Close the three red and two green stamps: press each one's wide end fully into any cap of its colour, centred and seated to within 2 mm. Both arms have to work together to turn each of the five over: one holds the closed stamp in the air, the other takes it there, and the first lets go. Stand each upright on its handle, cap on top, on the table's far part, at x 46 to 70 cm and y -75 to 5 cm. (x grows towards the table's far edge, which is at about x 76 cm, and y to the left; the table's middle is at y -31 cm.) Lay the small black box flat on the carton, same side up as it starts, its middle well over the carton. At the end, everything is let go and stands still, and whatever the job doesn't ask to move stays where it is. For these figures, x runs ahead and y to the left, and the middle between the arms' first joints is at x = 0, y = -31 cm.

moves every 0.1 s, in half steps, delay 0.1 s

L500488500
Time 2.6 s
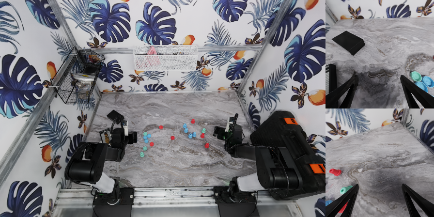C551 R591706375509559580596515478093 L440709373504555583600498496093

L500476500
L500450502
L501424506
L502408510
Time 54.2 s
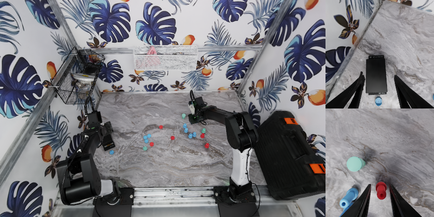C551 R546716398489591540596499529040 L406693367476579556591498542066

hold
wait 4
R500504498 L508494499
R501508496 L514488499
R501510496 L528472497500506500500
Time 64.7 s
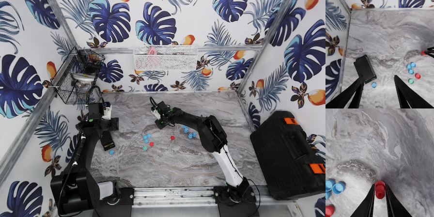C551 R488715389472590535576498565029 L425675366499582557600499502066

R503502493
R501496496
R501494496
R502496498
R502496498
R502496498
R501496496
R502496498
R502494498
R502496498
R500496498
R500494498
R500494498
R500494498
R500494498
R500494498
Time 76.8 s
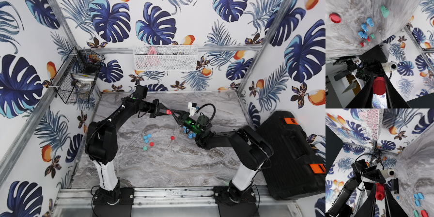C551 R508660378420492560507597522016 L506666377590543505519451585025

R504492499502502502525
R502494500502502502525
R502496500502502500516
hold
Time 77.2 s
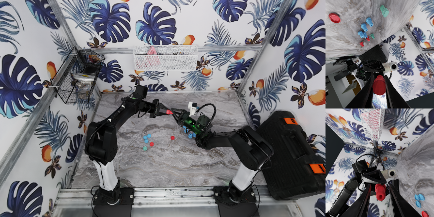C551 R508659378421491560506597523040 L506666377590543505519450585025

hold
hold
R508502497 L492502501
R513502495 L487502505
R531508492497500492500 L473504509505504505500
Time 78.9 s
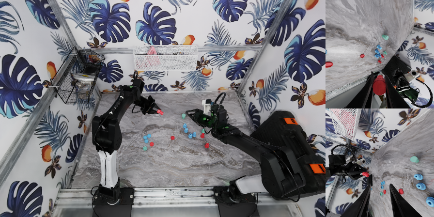C551 R532669379434540563557582508040 L491675386570571506561436547025

R564582494471504444500 L447572542533524547500
R564584494471504444500 L447570544535524546500
R568590494469506443500 L448570548537524546500
R570594491467506443500 L451570552537524546500
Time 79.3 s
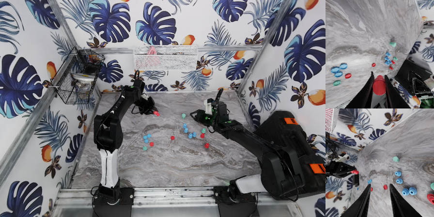C551 R540676380448559561576565502040 L486682390557581511577442529025

R572590491469506443500 L450576550535524546500
R573586491469506443500 L450578548535524548500
R573582491469506443500 L450578548535524548500
R573582491469508445500 L454576549537526548500
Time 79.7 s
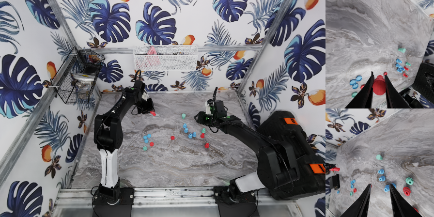C551 R549685381467576556590544494040 L480688396544588521588454510025

R573580489471508444500 L456566551539526546500
R571582487472508446500 L459562552541526545500
R567582488472508446500 L461556552543526545500
R551574489476506456500 L465552551543526545500
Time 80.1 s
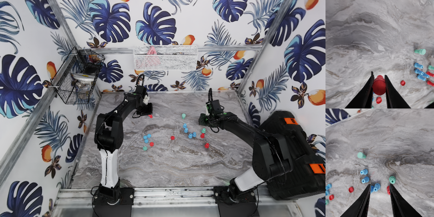C551 R558694381489586550597519488040 L475699400530591530595471491025

R538566487479506465500 L469546551544524543500
R524560485483504477500 L476532545539520536500
R514560485487502484500 L481520540534514528500
R510552486488502490500 L485502537528508519500
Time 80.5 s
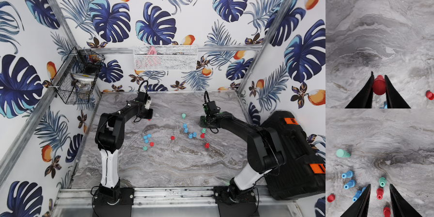C551 R563702382503589545599504485040 L472708402521590539596488476025

R508550486489502494500 L488504533521504514500
R507546482489500496500 L489508527514500512500
R507546482489500496500 L489512520512498508500
R507548480489500496500 L489520516508498509500
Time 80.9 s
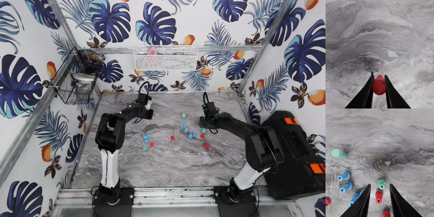C551 R563704382505589545599503485040 L472709405519587545596494472025

R507544482487502496500 L488522510505498507500
R507542480487502496500 L488522512503498508500
R507538480487502496500 L490528512503498508500
R507536480487502496500 L488532510501498508500
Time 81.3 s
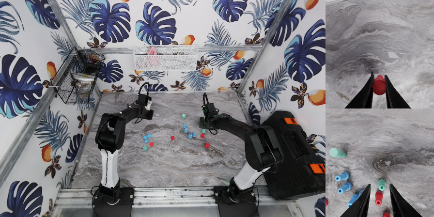C551 R563705382505589545599502485040 L472710405519586547596494472025

R507536480487502496500 L487532508501498508500
R507536480487502496500 L487532506499498508500
R507536480487502496500 L487530506499498508500
R507536480487502496500 L487530506499498508500
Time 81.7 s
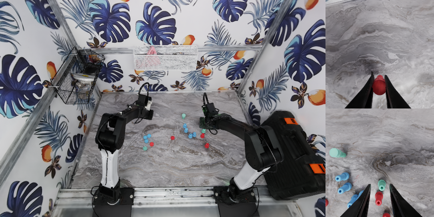C551 R563705382504589546599503485040 L472710406519586548596495472025

R507536480487502496500 L487530506499498508500
R507532480489502496500 L487530506498496509500
R505522485491502498500 L487530506498496509500
R504510491 L487528506498496509500
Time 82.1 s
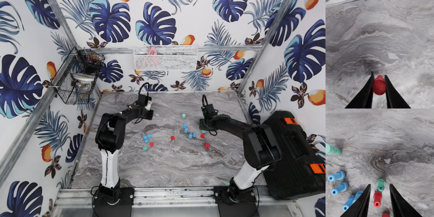C551 R564709381506590542599501485040 L472710406519585548596495471025

R501504494 L487528506498496509500
R501504494 L487530506498496509500
R503504493 L487530506498496509500
R503504493 L487530506498496509500
R501504494 L487528506498496509500
R501504494 L487528506498496509500
R501504494 L489524506499498508500
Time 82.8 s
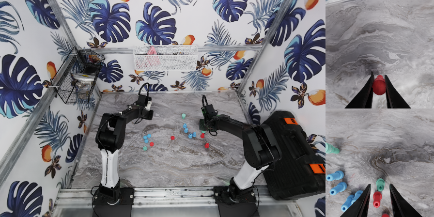C551 R564709381506591542599500485040 L472711406518586548596495472025

R501504494 L491516506501498506500
R501504494 L491514506
R501504494 L493514505
R501504496 L493514505
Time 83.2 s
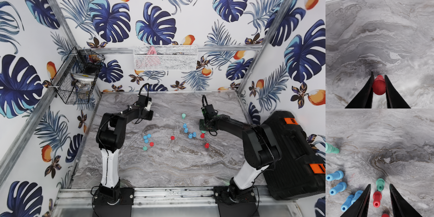C551 R564709380506591542599500485040 L472712406518586548596496472025

R501502496 L492516503
L492516503
L492516503
L491516504
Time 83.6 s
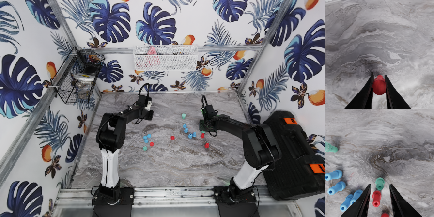C551 R564710380506591540599500485040 L472712406518586548596496472025

L492516503499498506500
L492516503
L494516501
L494514501
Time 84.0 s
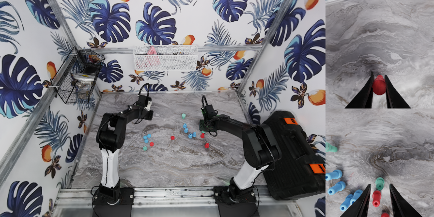C551 R564710380506591540599500485040 L471712406517586548596497473025

L494512503
L496512503
R500506502 L496512503
R498514502 L494512501
R498522502 L496512501
R498528502 L496512503
R499528504 L496512503
R497518507 L496512501
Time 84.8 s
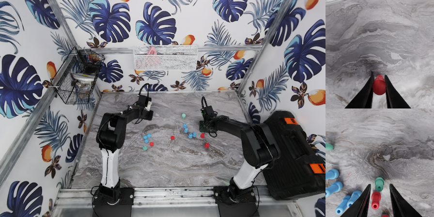C551 R564713379507592539599499484040 L471712406516586548596497473025

R496514511 L494512501
R496514511 L496512501
R498518509 L496512503
R499518504 L496512501
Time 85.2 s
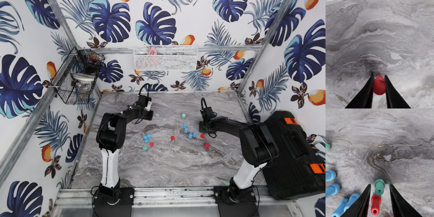C551 R564715379507592539599499484040 L471712406516586548596497473025

R497514507 L496512503
R497508507 L494512501
R497506507 L494512501
R497504507 L494512503
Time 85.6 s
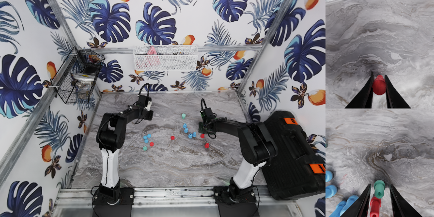C551 R564717379507592539599499484040 L471712406516586548596497473025

R499504504 L496512503
R499504504 L494512501
R499504504 L494512501
R499504504 L494512501
R499504504 L496512503
R499504504 L496512503
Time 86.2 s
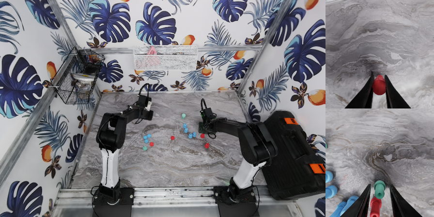C551 R564717379507591540599500484040 L471712406516586548596497473025

R498504502 L496512503
L496508503
L496506503
L496506503
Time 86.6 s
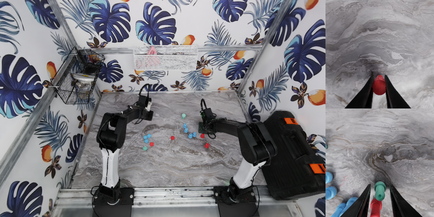C551 R564717380506591540599500484040 L471713406516586548596497473025

L496506503
L496506503
L496506503
L498506502
L498504502
hold
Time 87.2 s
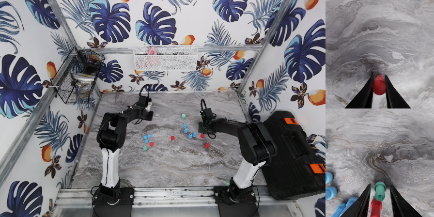C551 R564717380506591540599500484040 L471714406515587548596498473025

L501498504
L501498504
L501498504
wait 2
L501498504
R500500500500500498470 L500498502500500500521
R500500500500500498470 L500498502500500500521
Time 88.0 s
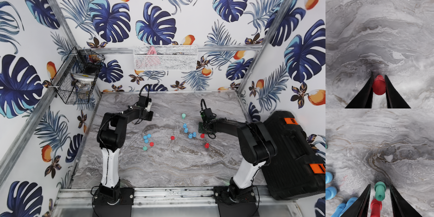C551 R564717380506591540599500484040 L471714406515587548596498473025

R500500500500500500483 L500496502500500500514
R500498500500500500487 L500494502
R500500500500500500487 L501494504
R502498500500500500487 L500494502
R500498500 L500494502
R500498500 L500494502
R500500500 L500480502
L500466502
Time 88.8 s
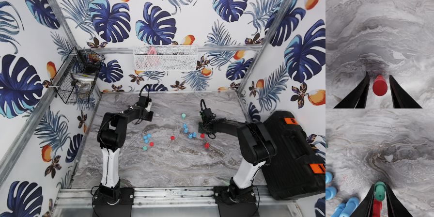C551 R564717380507591540599499485024 L471715406515587547596498473045

R504502497498500500494 L500436500
R504502497498500500494 L500412498
R504502497498500500494 L499422494
R504488497 L479416475504498499520
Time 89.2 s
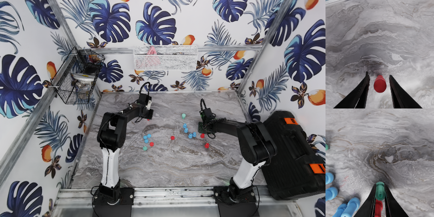C551 R563717380507591541599500485017 L471710407515587547596498473045

R503474495 L461416456504496499520
R503472495 L459426455504496499511
R503442495498496500490 L448434451502492498500
R502412500500490500490 L435448447502490498500
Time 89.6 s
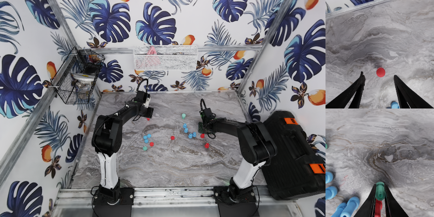C551 R564717380507591541599499485017 L469701404515586548596499473065

R501390504502486502504 L430458438500488500500
R475394496504476501500 L429452434502488500500
R450414481500470502490 L433446435504488497500
R440436470496468501490 L436448439506488497500
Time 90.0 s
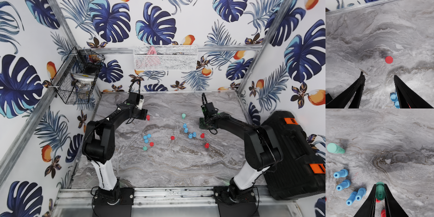C551 R562704381505590542599499490017 L459695396512586550598499479065

R423456467496464501504 L436454441504488497500
R419464468498466500500 L438458440504490497500
R415470469500466502500 L440462438502490498500
R438468481503476504490 L456470449502494498500
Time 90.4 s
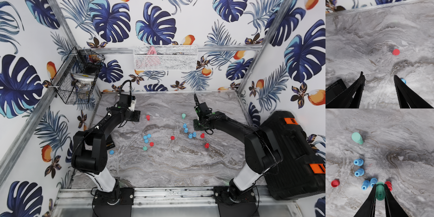C551 R550701375499592540600498507017 L449689388508584553599499486065

R436470485503476504490 L458468449502494498500
R430472484503474504504 L455470445502494498500
R413474479503470504500 L445468435502492498500
R432480484503476504500 L460470446501494496500
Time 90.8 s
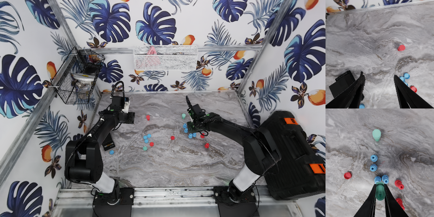C551 R539700371494591540598498519017 L442685382505584555600501490065

R434486484500476502490 L464472448501496496500
R432486482500476502490 L463476444499496496500
R415484481500470502504 L455476435499494496500
R430484484500474502500 L466478445499494496500
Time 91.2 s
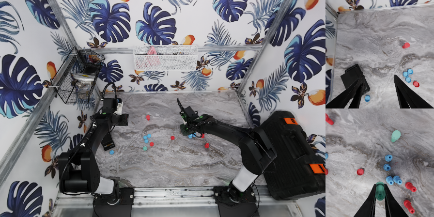C551 R528699368489591540595498530017 L434681376502583556600501495065

R432484484498476502490 L475480452501496496500
R430486482498474502490 L479486455499496494500
R414486475498470502504 L474486450499494494500
R433486478500474502500 L482486459501496494500
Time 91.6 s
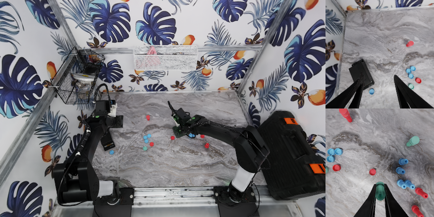C551 R516699365484591538591498542017 L428678371499582557600501500065

R435486477498474502490 L490488465
R431484480500474502490 L497494470499500494500
R413484479500470502504 L495496472
R431486478498474502500 L499496474
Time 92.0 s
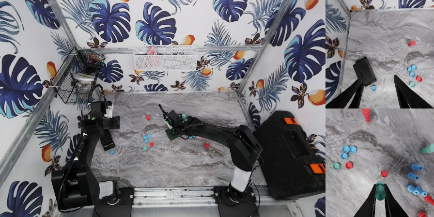C551 R505699361480591537585498552017 L425676368498582557600501502065

R433488478498474500490 L502494477
R433486478498474500490 L505494481
R416486475498470500504 L505496481
R434488475498474500500 L505496483
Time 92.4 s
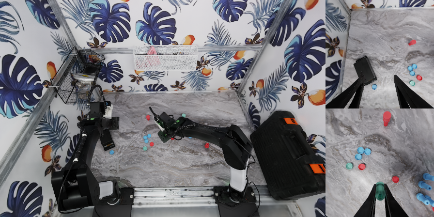C551 R495699358476591534580498561017 L425676368498582557600501502065

R436488473498472500490 L503496483
R434488474498472500490 L503496483
R418486472498468500504 L503496483
R434488475498472500500 L505496483
